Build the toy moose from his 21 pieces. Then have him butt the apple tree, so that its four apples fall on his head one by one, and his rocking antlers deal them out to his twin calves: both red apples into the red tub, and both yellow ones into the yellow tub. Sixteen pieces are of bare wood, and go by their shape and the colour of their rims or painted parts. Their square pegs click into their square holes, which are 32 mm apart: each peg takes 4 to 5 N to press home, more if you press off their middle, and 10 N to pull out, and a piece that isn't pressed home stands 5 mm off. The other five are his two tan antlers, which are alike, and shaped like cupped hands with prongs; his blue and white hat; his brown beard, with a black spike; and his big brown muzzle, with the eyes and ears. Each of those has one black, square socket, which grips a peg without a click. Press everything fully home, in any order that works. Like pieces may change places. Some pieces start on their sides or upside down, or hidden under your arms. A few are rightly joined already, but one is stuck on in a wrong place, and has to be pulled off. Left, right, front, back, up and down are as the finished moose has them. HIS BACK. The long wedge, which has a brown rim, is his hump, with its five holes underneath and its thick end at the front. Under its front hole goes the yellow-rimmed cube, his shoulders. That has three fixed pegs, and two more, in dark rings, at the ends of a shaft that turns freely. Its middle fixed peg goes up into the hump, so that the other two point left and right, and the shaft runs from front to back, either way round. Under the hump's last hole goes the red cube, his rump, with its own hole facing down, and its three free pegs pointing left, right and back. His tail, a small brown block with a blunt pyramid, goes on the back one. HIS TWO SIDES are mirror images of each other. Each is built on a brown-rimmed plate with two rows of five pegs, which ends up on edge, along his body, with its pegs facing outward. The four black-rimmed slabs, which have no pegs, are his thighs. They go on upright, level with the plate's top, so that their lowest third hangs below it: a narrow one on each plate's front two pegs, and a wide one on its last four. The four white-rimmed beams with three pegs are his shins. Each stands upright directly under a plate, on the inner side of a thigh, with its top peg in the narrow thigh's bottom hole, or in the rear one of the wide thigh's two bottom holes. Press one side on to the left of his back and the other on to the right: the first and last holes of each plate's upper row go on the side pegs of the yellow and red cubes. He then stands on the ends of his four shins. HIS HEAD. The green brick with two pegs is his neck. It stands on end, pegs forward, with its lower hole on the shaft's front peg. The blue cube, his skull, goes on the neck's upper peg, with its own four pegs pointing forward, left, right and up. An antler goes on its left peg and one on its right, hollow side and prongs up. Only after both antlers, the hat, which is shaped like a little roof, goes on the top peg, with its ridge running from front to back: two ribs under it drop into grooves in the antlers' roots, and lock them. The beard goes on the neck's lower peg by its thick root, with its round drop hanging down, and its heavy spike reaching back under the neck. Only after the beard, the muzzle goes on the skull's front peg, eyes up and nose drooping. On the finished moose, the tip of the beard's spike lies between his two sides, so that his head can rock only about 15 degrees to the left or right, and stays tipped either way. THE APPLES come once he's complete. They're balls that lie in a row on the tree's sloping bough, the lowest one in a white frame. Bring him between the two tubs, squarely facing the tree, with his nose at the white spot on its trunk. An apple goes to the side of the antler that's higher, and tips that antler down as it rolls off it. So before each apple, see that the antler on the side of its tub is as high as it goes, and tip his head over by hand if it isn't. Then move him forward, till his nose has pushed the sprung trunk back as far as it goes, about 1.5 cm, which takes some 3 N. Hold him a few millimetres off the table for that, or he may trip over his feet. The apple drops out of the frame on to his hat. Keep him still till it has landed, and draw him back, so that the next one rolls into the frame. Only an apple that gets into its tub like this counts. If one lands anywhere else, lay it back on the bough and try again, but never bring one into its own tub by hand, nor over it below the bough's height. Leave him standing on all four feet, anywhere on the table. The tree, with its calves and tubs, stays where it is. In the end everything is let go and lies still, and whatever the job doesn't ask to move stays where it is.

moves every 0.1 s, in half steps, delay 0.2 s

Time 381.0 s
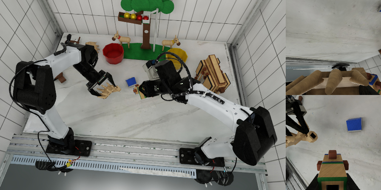C561 R498673350437567538574538556031 L462683352559574468567477570075

R466474523556488500490 L506474475485498491490
R466470535542496503490 L504476478487498493490
R467468545529502506490 L505476480487498493490
R467476545520504505490 L505476482487498493490
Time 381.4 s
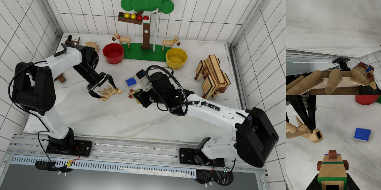C561 R493674349434561545567519572031 L463682349560572465567478571075

R475470536517504507490 L505478482488498495490
R482464527517504509490 L503478482488496495490
R487464521515504509490 L503478484488496495490
R489468519515506509490 L503478484488496495490
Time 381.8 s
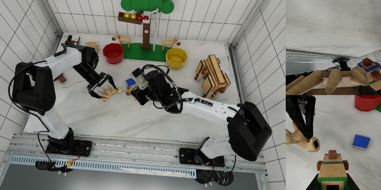C561 R490675352435560546567516573031 L463682349560572465567478570075

R489468517513506509490 L503478482488496495490
R491468517513506509490 L503478482488496495490
R491470515513504509490 L503478484488496495490
R491470517513504509490 L505478482488496495490
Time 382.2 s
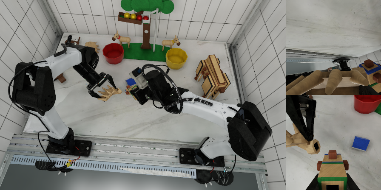C561 R490675352435560547567516573031 L463682349560572465567478570075

R491472515513504507490 L503478482488496495490
R491472515511504507490 L503478482488496495490
R493472515511504507490 L503478482488496495490
R493472515511506507490 L503478482488496495490
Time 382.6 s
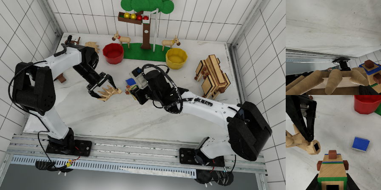C561 R490674353435560547567516573031 L463681349560571465567478571075

R491472515511504507490 L503478482488496495490
R493472515511506507490 L503480486490498495490
R493472515511504507490 L503486490492498497490
R493472515511504507490 L502490494
R493472515511504507490 L502494500
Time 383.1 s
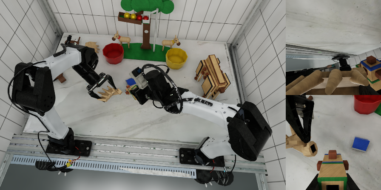C561 R490674353435560547567516573031 L464680347562569462566480572075

R491472515511504507490 L500494500
R491472515511504507490 L500496502
R493474515511504507490 L500496502
R493476513511504507490 L500496502
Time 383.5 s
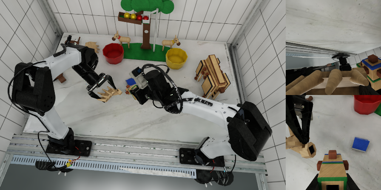C561 R490674353435559547567516573031 L464679346562568462566480572075

R495478512509504507490 L500496502
R495480510508504505490 L500496502
R495482510508504505490 L502496502
R495482510508504505490 L502496502
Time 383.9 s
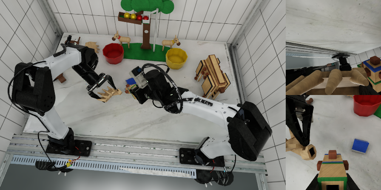C561 R490673353434558548567516573031 L464679346562568462566480572075

R495482510508504505490 L500496502
R495482508508504505490 L500496502
R495482508508504505490 L500496502
R496484506506504504490 L500496502
R498488506504502504490 L500496502
R498488506504502504490 L500496502
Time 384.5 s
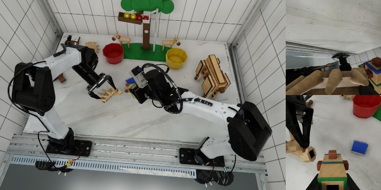C561 R489673354434557549567515573031 L464679346562568461566481572075

R498488506504502504490 L502496504
R498488506504502504490 L502496504
R498488506504502504490 L502498504
R498488506504502504490 L500498504
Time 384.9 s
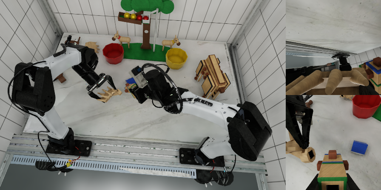C561 R489672354434557549567515573031 L464679346562568461566481573075

R498488506504502504490 L500498504
R498488504 L500498504
R498492504 L502498504
R500494502 L502498504
R500494502 L502498504
R500496500 L500498504
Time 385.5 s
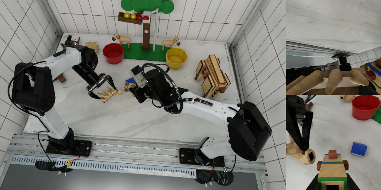C561 R489672354434555550567514573031 L464679346562568461566481573075

L500498504
L500498506
L500498504
L502498504
hold
L500498504
R492498503498500502490 L500498504
R486500505 L500498504
R480500507496502502490
R479504510
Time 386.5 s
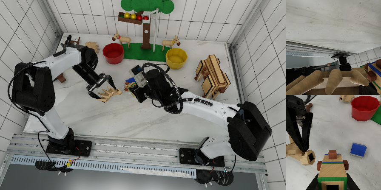C561 R489671355434555551568514572031 L464679346562568461566481572075

R481506509
R483508509496500500490
R483506509
R486506507
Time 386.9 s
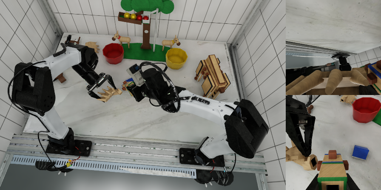C561 R486671356434555551568515572031 L464679347562568462566480572075

R490506503
R494506500
R494506500
R494506500
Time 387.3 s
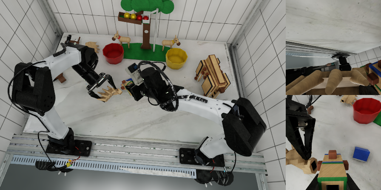C561 R485671356433555551567515572031 L464679347562568462566480572075

R494506500
R494506502
R494506502
R496506502
R498506500
R498506500
R498506500
R498506500
R498506500
R498506500
R498504500
hold
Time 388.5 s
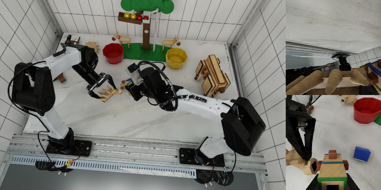C561 R485671356434555550568516572031 L464679347562568462566480572075

hold
hold
R496496500
R496496500502498500490
R496496498
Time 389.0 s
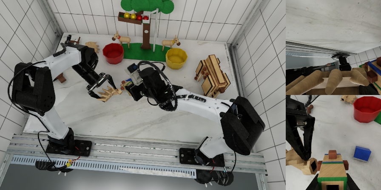C561 R484671357434555550568516572031 L464679347562568462566480572075

R496500494
R493500492502496498490
R493500492
R493500492 L502500502
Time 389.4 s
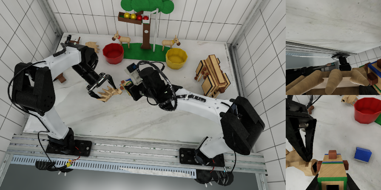C561 R483671356433555550567516573031 L464679347562568462566480572075

R493502492500496498490 L502500502502500500490
R496502494
R498504496
R500506496
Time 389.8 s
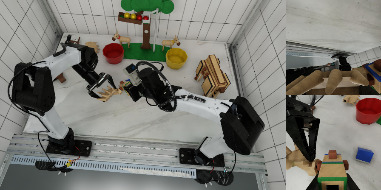C561 R483671356433555550567516573031 L464679347562568462566480572075

R500508496
R502516496498498496490
R504522496498498494490 L500498502
R506528496495498492490 L502498502502500498490
R508532493495498490490 L502496502
R511536491493498488490 L504494502502500496490
R515544489491498487490 L504490502502498494490
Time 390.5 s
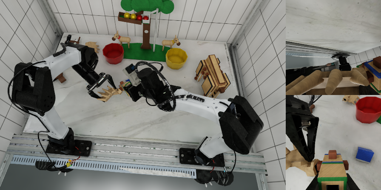C561 R483672356433556550567516573031 L464679347562568462566480572075

R511536491493498488490 L504492502
R509530491495498490490 L504494500502500496490
R508524493495498492490 L504496500
R506518496498498494490 L502498500500500498490
R504514496 L500500500
R502508498500498498490 L500502500500500500490
R502508498
R502508498
R502508498
R502508498
R502508498
R502508498
R502508498
R502508498
R502508498
R502508498
R502508496
R502508496
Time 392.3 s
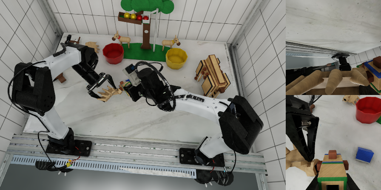C561 R483672356433555550567515573031 L464679347562568462566480572075

R502508496
R502508496
R510524493495500492490 L502496498500500498490
R516542493491500487490 L506490500502500494490
R523556488489502483490 L508486499501500492490
R529570486484502479490 L510480499501500490490
R519556481487498483490 L510482499501498490490
R508544475489496487490 L510486503501498490490
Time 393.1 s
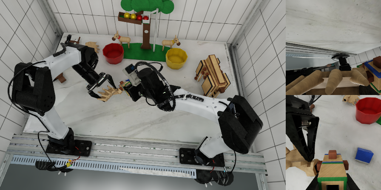C561 R483672356433555550567514573031 L464679347562569462566480572075

R510546469494494478490 L512484503503498490490
R513550463500494468490 L512482505503498490490
R513548463505494462490 L512482505503498490490
R511546463509492459490 L515482507503498488490
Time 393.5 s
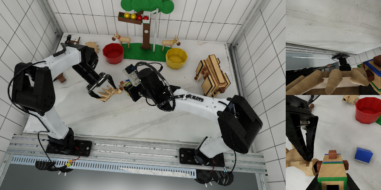C561 R482673356435556552567509574031 L463679347562569462567480572075

R511544465513492459490 L515480507505498488490
R510540467515492459490 L517480507505498486490
R502530468515492465490 L515482507503498488490
R492520469514490473490 L515484507503498488490
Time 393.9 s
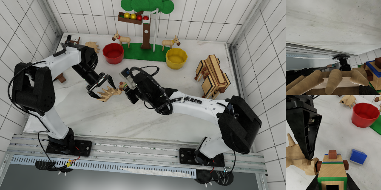C561 R482672355440555558567494574031 L463679347561570462567481572075

R477512458505486486490 L519482519509498485490
R462506447498480498490 L524482530515498481490
R449514428488470503490 L533474546522496474490
R437522408480460503490 L542466559530496466490
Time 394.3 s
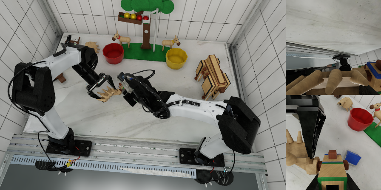C561 R481672354444554563565483574031 L463679346561569461567482572075

R437524400474454506490 L547462565533496463490
R432528393469448508490 L549460571539498459490
R430530387469450508490 L551456572541496457490
R425530379469452510490 L556454574541492455490
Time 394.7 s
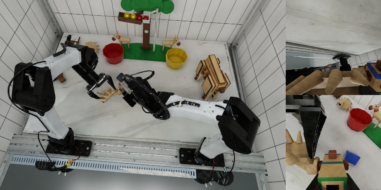C561 R481671353445554563566482573031 L463679346561569461567482572075

R421530377473450508490 L556452578541492455490
R419530374476448504490 L558448580539492457490
R430528387476446504490 L554450576537496461490
R434528391474442502490 L552452574535498463490
R432528387472444504490 L552450576537496459490
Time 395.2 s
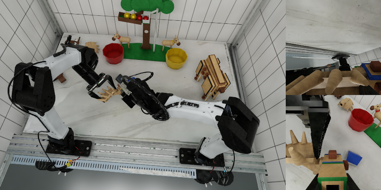C561 R480672352444554563565482573031 L464680347562569462566480572075

R431530383468446506490 L552448578539494457490
R450522417476462506490 L538464555526494470490
R469512454486476503490 L524478532515496483490
R486504479494488502490 L513486513505498492490
R502494504500502500490 L502494496496500500490
R502496502 L502494496
R500496500 L502494500
R500496500 L502494500
R500496500 L502494500
R500496500 L502494500
R500496500 L502494500
R500496500 L502494500
R500496500 L502494500
R500496500 L502494500
L502494500
R500496500 L502494500
L502494500
L502496500
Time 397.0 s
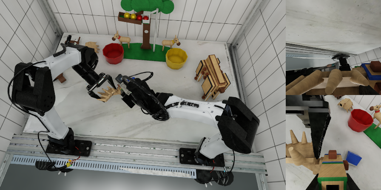C561 R480671352444554563565481573031 L463679347562569462566480572075

hold
hold
hold
L502498500500500498514
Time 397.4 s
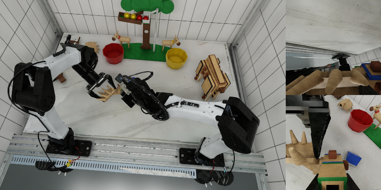C561 R480671352444554563565481573031 L463679347562569462566480572075

L502498500500500498507
L502498500500500498506
L498504502
R500494502 L496508502
